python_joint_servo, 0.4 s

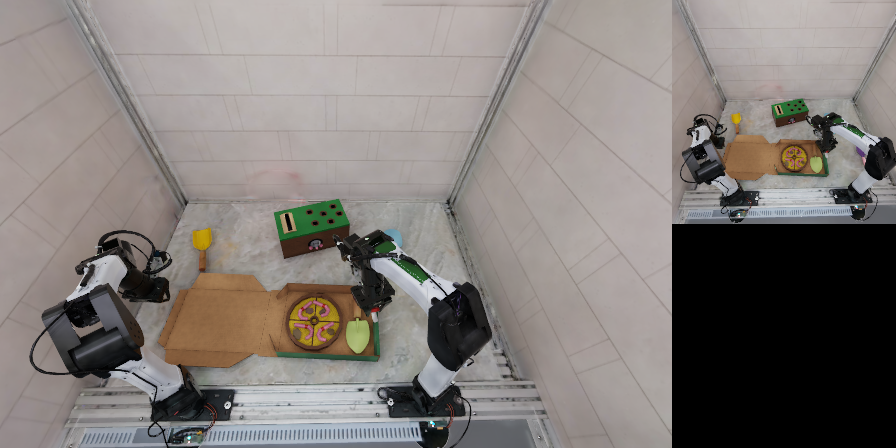R joints 32 96 78 -86 -2 10, 203 -174 128, -22 -9 -97, -36 93 -1, 35. L joints 34 95 67 -56 5 35, 274 467 79, 14 0 -99, 6 100 1, 42. Camera -122 -58 893, 64 -2 -77, -2 -100 1
right.servo_j([0.551, 1.677, 1.369, -1.501, -0.039, 0.169])
right.gripper.move(0.035)
left.servo_j([0.585, 1.654, 1.169, -0.969, 0.082, 0.617])
left.gripper.move(0.042)

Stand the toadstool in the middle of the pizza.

right.servo_j([0.652, 1.807, 1.495, -1.452, -0.054, 0.268])
right.gripper.move(0.032)
